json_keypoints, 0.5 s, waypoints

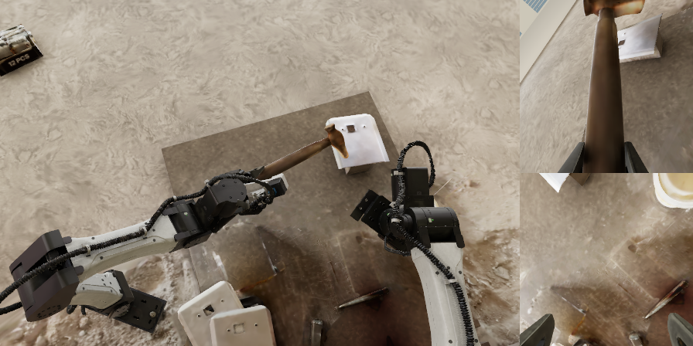R 331 -190 229, 28 13 -95, -27 -94 -21, 92. L 356 80 220, 85 -33 -41, -52 -63 -58, 31. Camera -4 0 1064, 39 10 -91, 32 -95 4
{"right": {"points": [297.8, -206.0, 342.9, 346.4, -137.6, 240.6, 316.6, -242.5, 217.0]}, "left": {"points": [253.6, 120.0, 269.0, 342.4, 64.1, 205.4, 369.0, 96.1, 234.9]}}

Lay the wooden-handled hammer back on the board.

{"right": {"points": [296.9, -206.7, 341.8, 344.6, -138.1, 238.9, 314.5, -244.3, 215.9]}, "left": {"points": [254.6, 139.9, 264.6, 352.5, 99.3, 207.4, 362.6, 111.8, 219.3]}}
